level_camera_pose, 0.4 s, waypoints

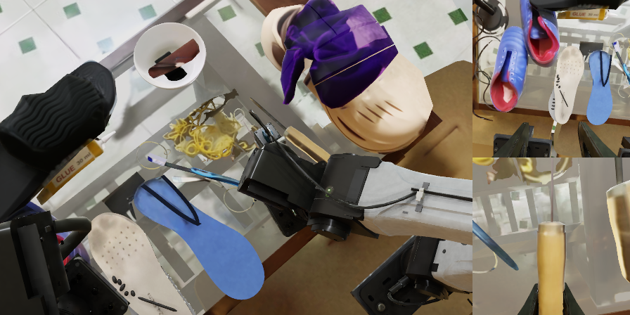R 85 732 140, -10 97 22, 85 -3 53, 22. L -170 518 -13, -22 96 20, 69 1 72, 51. Camera 746, 0 96 27, 100 0 0
R521683285490597522585497553022 L457629247478596520569501572051

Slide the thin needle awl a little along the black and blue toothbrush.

R521682284488597522585499552012 L457629247478596520569501572052
